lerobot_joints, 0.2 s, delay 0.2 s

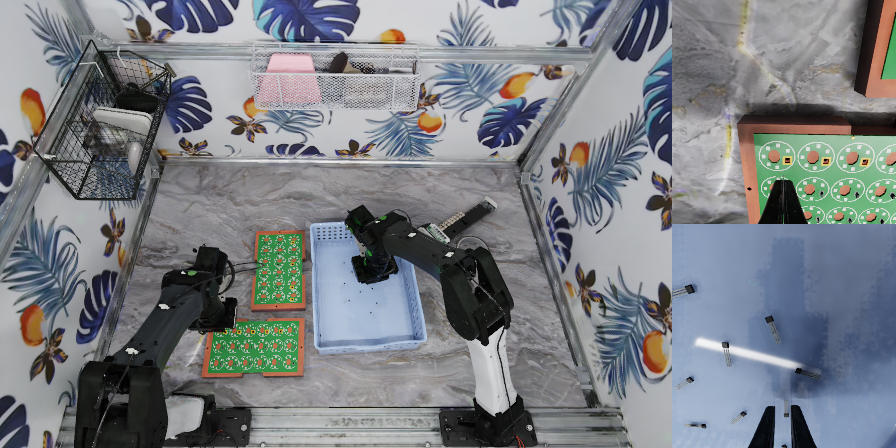R joints 34 124 94 -59 0 19, 344 -67 28, 0 3 -100, 26 -97 -2, 12. L joints -5 75 45 -56 -1 -6, 211 290 67, 6 2 -100, 2 -100 -2, 2. Camera -110 43 981, 55 -2 -84, 0 -100 2
{"right_j1.pos": 34.1, "right_j2.pos": 124.0, "right_j3.pos": 94.3, "right_j4.pos": -58.5, "right_j5.pos": -0.5, "right_j6.pos": 19.1, "right_grip.pos": 13, "left_j1.pos": -5.3, "left_j2.pos": 74.9, "left_j3.pos": 45.1, "left_j4.pos": -55.8, "left_j5.pos": -1.1, "left_j6.pos": -6.2, "left_grip.pos": 2}

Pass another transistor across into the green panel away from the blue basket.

{"right_j1.pos": 34.5, "right_j2.pos": 124.5, "right_j3.pos": 94.7, "right_j4.pos": -59.1, "right_j5.pos": -0.1, "right_j6.pos": 19.1, "right_grip.pos": 12, "left_j1.pos": -5.3, "left_j2.pos": 74.9, "left_j3.pos": 44.8, "left_j4.pos": -55.8, "left_j5.pos": -0.7, "left_j6.pos": -6.2, "left_grip.pos": 0}
